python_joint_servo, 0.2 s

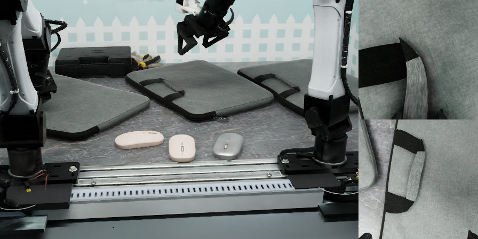R joints 35 94 76 -37 1 -1, 355 -63 167, 48 32 -82, 57 -82 2, 78. L joints 0 75 31 -15 -16 -23, 290 355 44, 49 27 -83, 48 -87 0, 30. Camera -865 74 502, 91 -7 -40, -8 -100 0
right.servo_j([0.603, 1.635, 1.328, -0.649, 0.011, -0.018])
right.gripper.move(0.078)
left.servo_j([-0.003, 1.305, 0.544, -0.266, -0.272, -0.406])
left.gripper.move(0.030)

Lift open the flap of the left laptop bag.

right.servo_j([0.604, 1.639, 1.330, -0.618, -0.006, -0.025])
left.servo_j([0.003, 1.321, 0.516, -0.271, -0.259, -0.389])
left.gripper.move(0.019)
